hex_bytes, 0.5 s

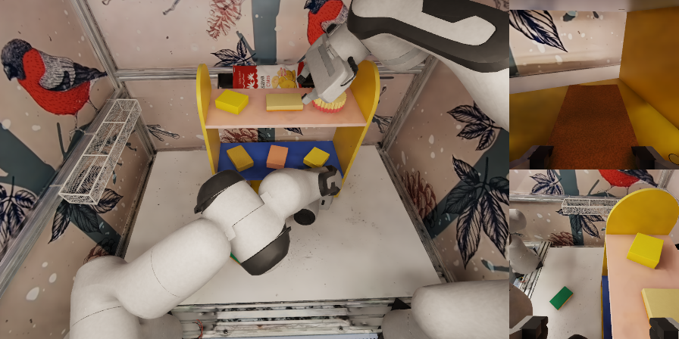R 119 347 557, -64 77 -1, -2 0 100, 76. L 223 852 629, 25 50 83, 96 0 -29, 55. Camera 894, -1 77 64, 100 1 0

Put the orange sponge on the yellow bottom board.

80080080080080080000081C8038CB8047F47F0000
